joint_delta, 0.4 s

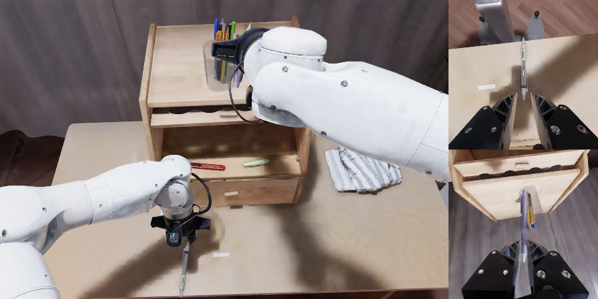R joints 57 -60 -28 -100 -13 -9 54, 549 -35 567, 87 12 -48, -4 99 17, 8. L joints 3 -56 25 -90 11 -38 -64, 375 128 59, -16 1 -99, 6 100 0, 22. Camera 9 -3 983, 58 2 -81, 0 -100 -3

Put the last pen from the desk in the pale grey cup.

R474453492586411444418492 L502500501502502499501501
